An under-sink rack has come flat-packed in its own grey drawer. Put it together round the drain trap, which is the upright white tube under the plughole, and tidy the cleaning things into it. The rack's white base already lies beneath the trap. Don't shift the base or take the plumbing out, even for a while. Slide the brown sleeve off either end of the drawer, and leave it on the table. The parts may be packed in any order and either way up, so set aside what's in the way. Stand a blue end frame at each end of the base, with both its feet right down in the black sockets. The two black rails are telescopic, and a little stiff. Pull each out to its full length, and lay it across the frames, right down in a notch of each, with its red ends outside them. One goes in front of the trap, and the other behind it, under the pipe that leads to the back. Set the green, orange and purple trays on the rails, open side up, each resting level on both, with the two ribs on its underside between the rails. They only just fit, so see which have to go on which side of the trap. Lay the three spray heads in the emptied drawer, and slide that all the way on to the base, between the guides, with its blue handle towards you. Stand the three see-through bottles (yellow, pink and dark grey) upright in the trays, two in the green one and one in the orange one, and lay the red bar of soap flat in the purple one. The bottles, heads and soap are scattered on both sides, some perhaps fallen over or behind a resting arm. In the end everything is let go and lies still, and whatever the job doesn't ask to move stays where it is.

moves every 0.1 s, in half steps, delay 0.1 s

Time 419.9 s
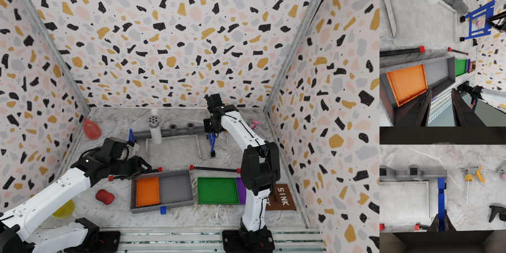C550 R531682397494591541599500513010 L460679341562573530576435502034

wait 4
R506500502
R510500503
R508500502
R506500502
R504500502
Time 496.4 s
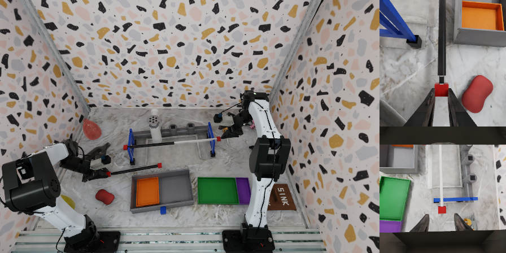C550 R539675386443582502488489599050 L408705349555583510520499402022

R434482536512500501500 L476452507500496504490
R434484542510504501500 L478454499498496504490
R434490546510506501500 L478454495494496502490
R425488552510506501500 L472442500496494504490
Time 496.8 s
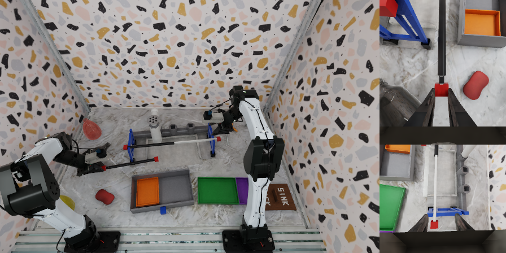C550 R528671389442581506485483597052 L404696352553584513522502402022

R438492541508506502500 L476452501498496504490
R434490542510506501500 L480452497496496504490
R434492544512506501500 L480452495494496504490
R425488554514506503500 L472442502496494504490
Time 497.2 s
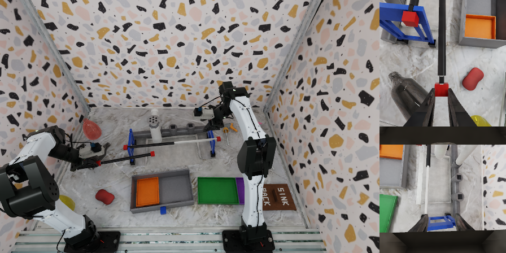C550 R518669394442581509486479597052 L401687353551585515524503403022

R436492546512506503500 L476456499496494504490
R434510542508506502500 L476456497494494504490
R436526542506506500500 L476454497492494502490
R427534548508506502500 L470444504494494504490
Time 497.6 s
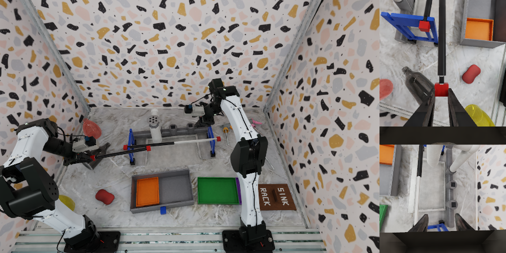C550 R508668398441580513486474596052 L397678355548586517526505404022

R442528539506506502500 L480472531494480500490
R466514530506506502500 L495508552490466495490
R489498527506506502500 L518534569490462493490
R495492524508506502500 L535538586498462494490
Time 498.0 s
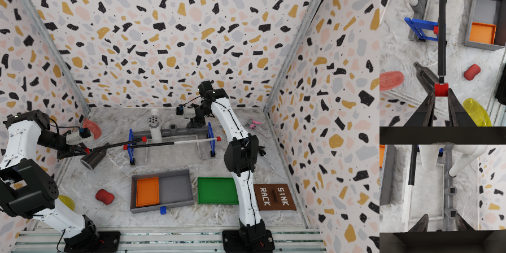C550 R499673400442580512485475596052 L395671359544587522535506406021

R495496520506504502500 L530530572502470496490
R497504518504504502500 L540530564504478496490
R497504514 L549524561510484497490
R497504512 L551522555510492497490
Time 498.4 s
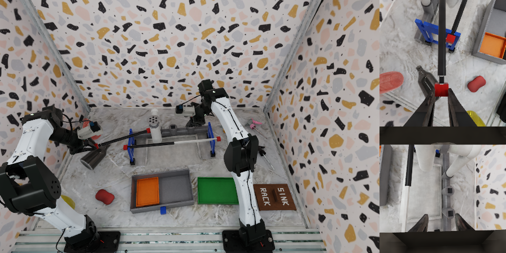C550 R499672402441579515487472595052 L401674367542587526545504411022

R498504506 L559518555514494499490
R500506502 L559510557518494501490
R500504500 L553510551516494501490
L553506561518494503490
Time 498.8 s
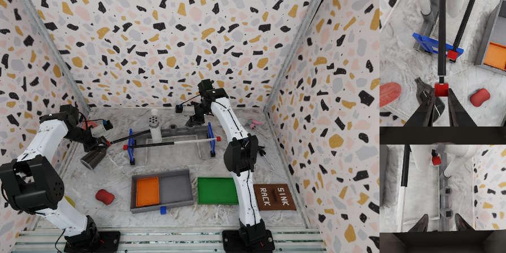C550 R499672404441579517488471595052 L412677372543586528545506411022

R500504498 L552506569522496503490
L541508562518496503490
L540512568520510501490
L534514576522520503490
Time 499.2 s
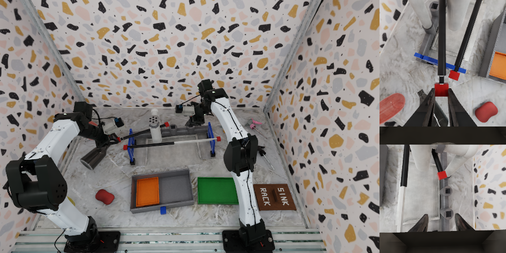C550 R499672404441579517488471595052 L421677378543584532543512411022

L535516586522530503490
L535512586526534503490
L536506576526534501490
L527502555520526499490
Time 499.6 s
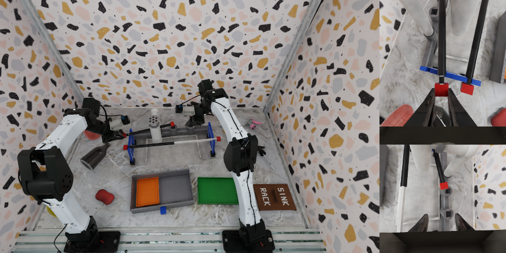C550 R499672404441579517488471595052 L425680386545584531532518407022

L525502551518522497490
L523504545516520495490
L524506543514520495490
L524510539512518495490
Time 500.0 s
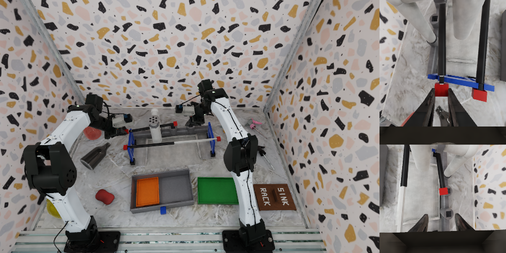C550 R499672404441579517488471595052 L427679391547582532523524406022

L526510535510518495490
L524510533510518495490
L524510533510516495490
L522510531508514496490
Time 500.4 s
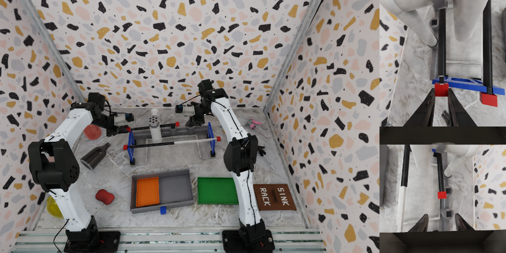C550 R499672403441579516488471595052 L429679394549581532517527405022

L519510525506510496490
L517510521506508496490
L515512517504506494490
L513512517504506494490
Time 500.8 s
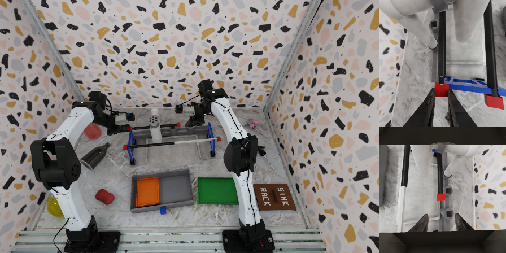C550 R499672403441579516488471595052 L429679396550581531514528405022

L513512517504504494490
L513512519504504494490
L511510517504504496490
L507502516506502498490
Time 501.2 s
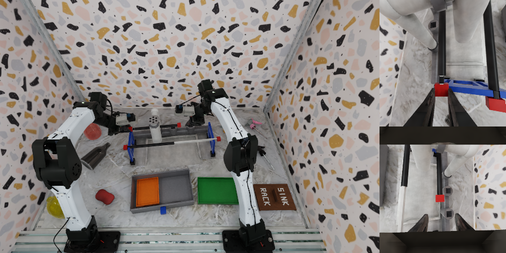C550 R499672403441579516488471595052 L430680396552580530513527405022

L505496512506502498490
L502492508
L500494504
hold
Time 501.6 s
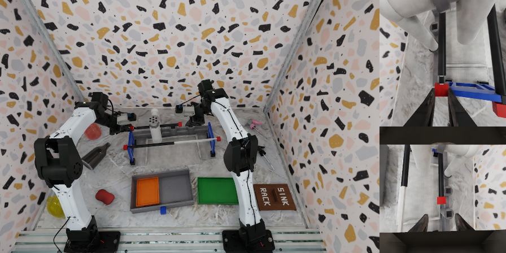C550 R499673403441579516488471595052 L431680398553579531512529405022

hold
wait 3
R490514505
R482528507
R479534511
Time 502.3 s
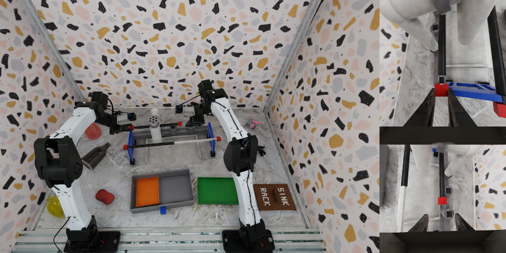C550 R499674403441579516488472595052 L431680398553579531512530405022

R475530515
R473520516
R475516513
R481512511
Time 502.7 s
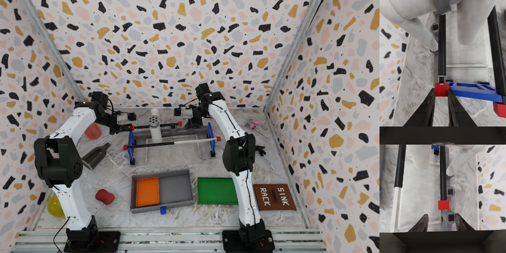C550 R496679404441579515487473595052 L431680398553579531512530405022

R483512513
R483514513
R483516511
R482514509
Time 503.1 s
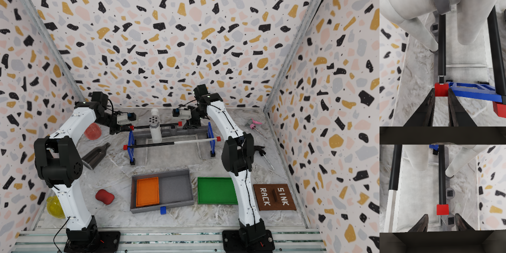C550 R495681405441579515488472595052 L431680398553579531512529405022

R486510507
R488504507
R492502506
R492502506
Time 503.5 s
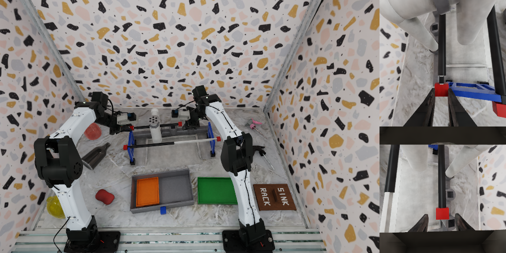C550 R494682405441579515488472595052 L431680398553579531512529405022

R492502506
R492502506
R494500504
R496498504
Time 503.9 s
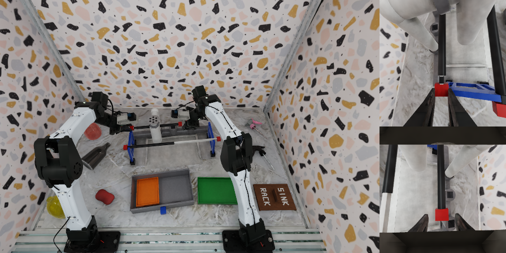C550 R493683406441579516488472595052 L431680398553579531512529405022

R498496504
R500494502
R500496502
R500496500
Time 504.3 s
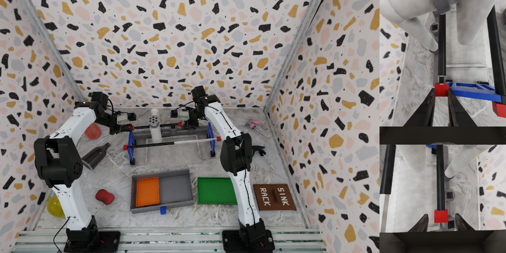C550 R493683406441579516488472595052 L431680398553579531512529405022

R500496500
R500496500
hold
R500496500
hold
R500496500
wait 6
R500498500500502498460
R500498500500502498460
R500500498500502498466
R500500498500500500479
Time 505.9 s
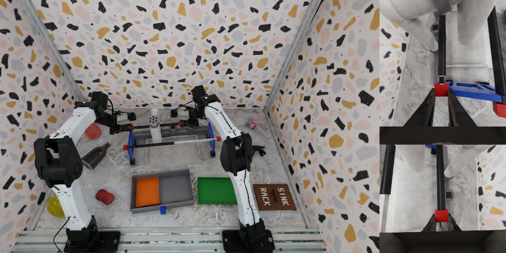C550 R493682406441579517488471595022 L431680398553579531512529405022

R500502500500500500479
R500502500500500500479
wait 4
R530502502 L494502498
R558500507 L488502497
R587498507 L486502497
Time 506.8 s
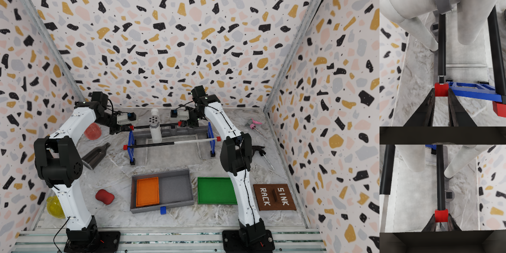C550 R493683406441579516488472595022 L431680398552579531512529405022

R611490510 L486498499
R595488509 L488496501
R593486507 L484496499
R592484505 L482498499
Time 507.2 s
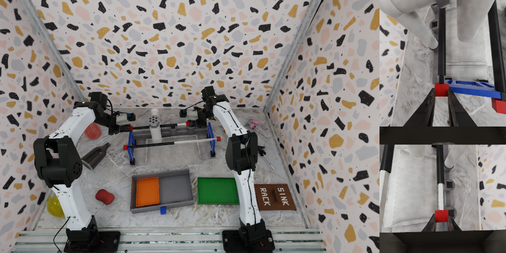C550 R503684408440578516488472595022 L430681398552580531512529405022

R606484504 L480498497
R618482505 L478498497
R620480505 L478496497
R616480506 L480496497
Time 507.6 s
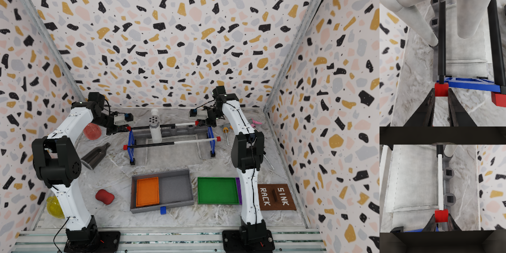C550 R516684409440579516488472595022 L427681397552580531512529405022

R582482503 L484498499
R572492502 L482502497
R564502502 L480506495
R564506504 L478508493
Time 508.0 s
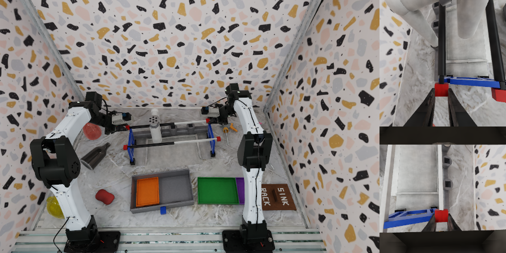C550 R529681411442579518489470595022 L426679398554578532512530405022

R554506503 L480508495
R550506499 L484508495
R542504500 L486508495
R540504500 L484508497
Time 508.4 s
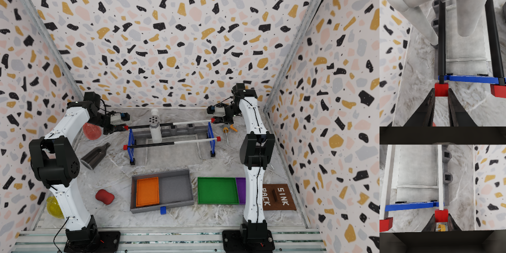C550 R535681411442579517488471595022 L425679397553578532512530405022

R536504500 L484506497
R530504498 L486508497
R522504499 L488508499
R514510501 L492512500
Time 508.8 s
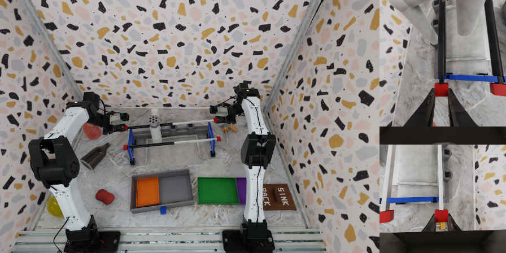C550 R538681412442579517488471595022 L424679397554578532512530405022

R510514501 L496518500
R506518502 L498522502
R504522502 L502526504
R504516502 L504524504
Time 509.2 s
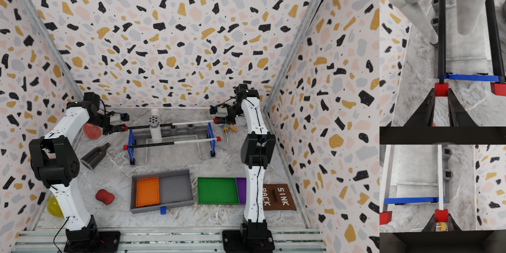C550 R538683412441579517488471595022 L424680397553579531512529405022

R506508500 L506518504
R506502498 L506514504
R508498498 L506512504
R510494495 L508512502
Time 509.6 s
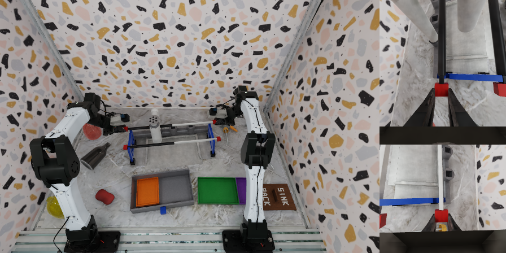C550 R537685412441579516488472595022 L424682397552579531512529405022

R510494495 L508510502
R510494495 L506510500
R508492496 L504508500
R508490496 L504504500
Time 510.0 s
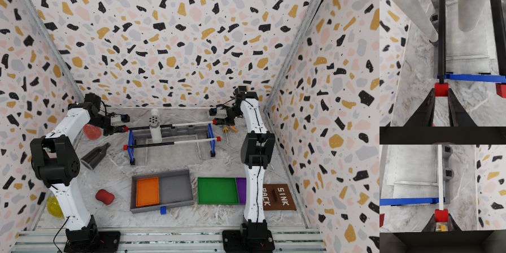C550 R537686413441579517488471595022 L424683398553579531512530405021

R506490496
R506490496
R504490496
R504490496
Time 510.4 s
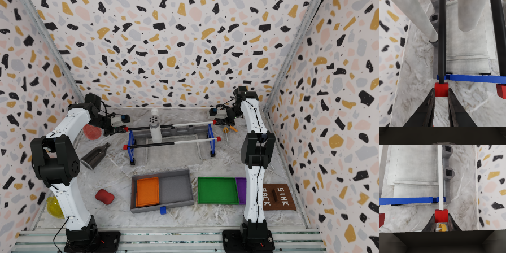C550 R538686413441579516488471595022 L424683398553579531512529405021

R502490498
R502492498
R498494500
R498494500
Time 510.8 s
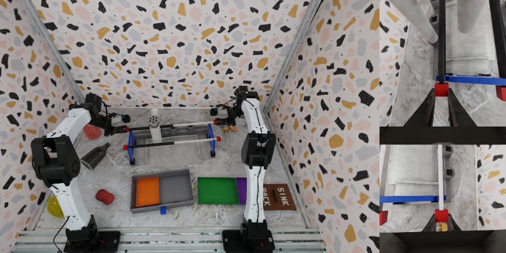C550 R538685412441579516488472595022 L425683398553579531512529405021

R496496502
R496498502
R496498502
hold
R496498502
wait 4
R496498502 L496500502
R494498500 L494500504
R494498500 L494500504
R494498500 L494500502
R494498500 L494500502
R494498498 L494500502
R496498498 L494500502
L494500502
L494500500
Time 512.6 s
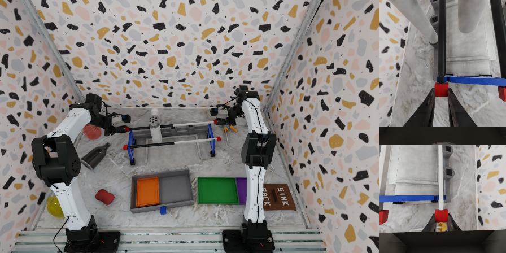C550 R539685412441579517488471595022 L425683398554578531511530405021

L496500498
L496500498
L496500498
L496500498
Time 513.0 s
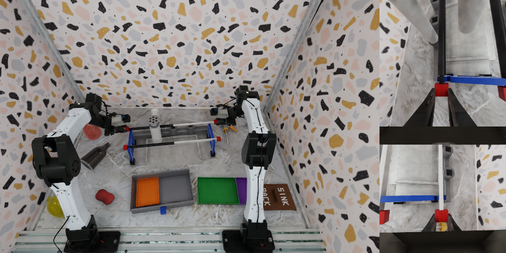C550 R538685412441579517488471595022 L425683398554578531511529405021

L496500500
hold
hold
R498500500 L496500500
R496502500 L494500500
L494500500
L496500500
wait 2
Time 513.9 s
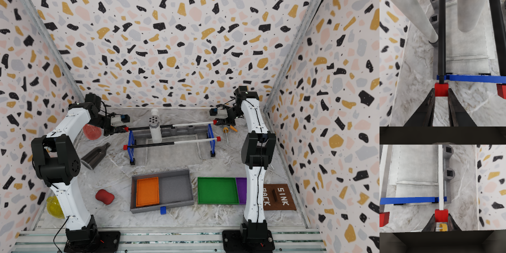C550 R538685412441579516488472595022 L424683398554579530511529405022

hold
R500498504
R502498506 L502500502
R502498506
R500498506
R498502506
R498504506
R500504506
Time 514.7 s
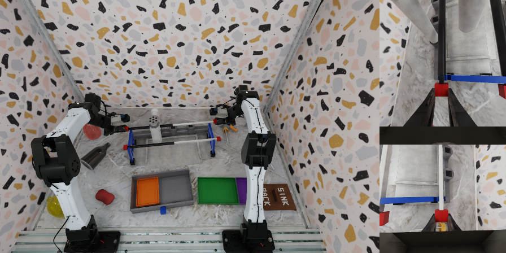C550 R538684412441579517488471595022 L424683399554578531511530405021

R498510504 L500504496
R498516502 L500504496
R496516502 L500504494
R498516502 L500504496
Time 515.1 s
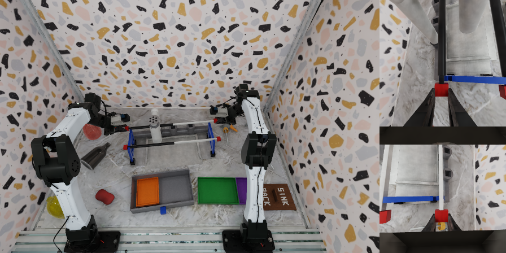C550 R538683412442579518488470595022 L424682399555578531511530405022

R498512502 L500504496
R498506502
hold
hold
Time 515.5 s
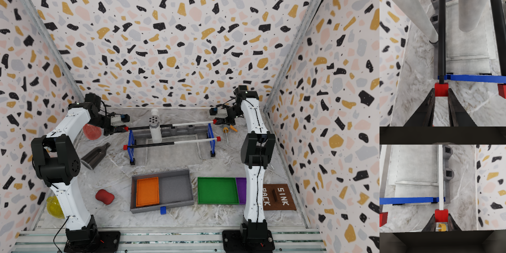C550 R538685412441579516488471595022 L424683398554579531511530405022

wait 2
R502498500500500500514 L502500500500500500514
R502498500500500500509 L502500498500500500509
R502500500498500498508 L502500498500500500508
R506510498 L506492500
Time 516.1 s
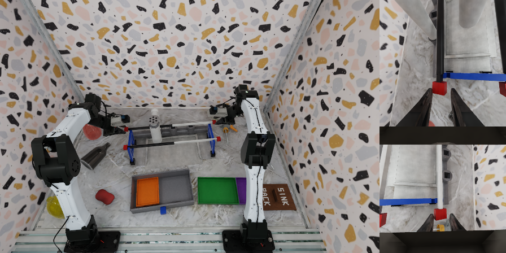C550 R537683413439577518488469594031 L423684398551580531512529405031

R506516494494502494500 L508488504504502494500
R505520490492502494500 L508488504504502494500
R506520492494502494500 L508488504504502494500
R508510496 L508488504504502494500
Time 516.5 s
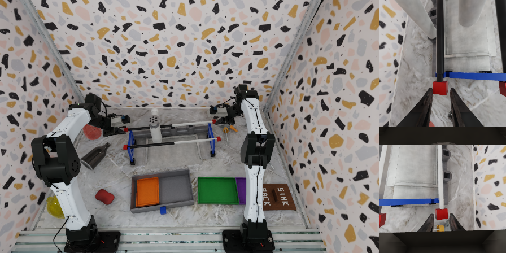C550 R537684413439577517488470595031 L423684398551581530512528405030

R508504500 L508488504
R504496502 L506490504
R502490502 L502492504
R500490502 L500492504
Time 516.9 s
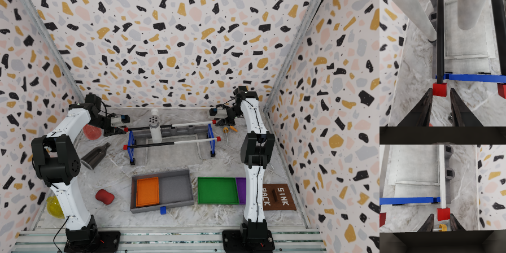C550 R538686412441579516488472595031 L424684398553579530512528405030

R500490502 L500494504
R500488500 L500494504
R500488500 L498496504
R500490498 L498496502
R498490498 L498496502
R500490498 L500496502
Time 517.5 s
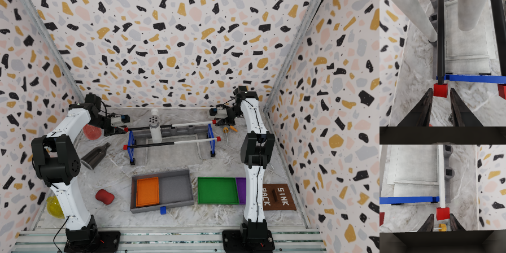C550 R538686413441579516488472595031 L424684398554579531512529405030

R500490500
R500492502
hold
L498496500
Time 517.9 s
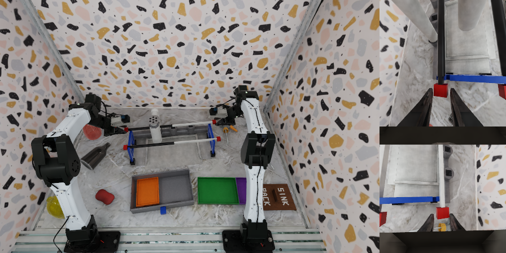C550 R538685413441579517488471595031 L424684398554579531512529405030

hold
hold
hold
R500506498
